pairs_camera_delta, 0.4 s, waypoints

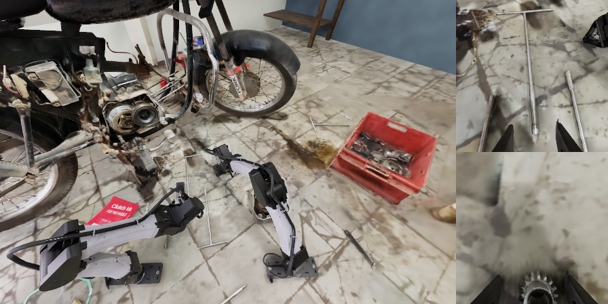R -43 99 1049, -27 21 94, 85 -40 33, 60. L -190 219 806, -9 -16 98, 99 -8 8, 39. Camera 872, 0 -65 -76

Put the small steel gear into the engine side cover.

R: position x=+8 y=+13 z=+4 rotation rx=-1.3 ry=+0.9 rz=-0.8 grip=-40 | L: position x=+0 y=+0 z=+0 grip=+1
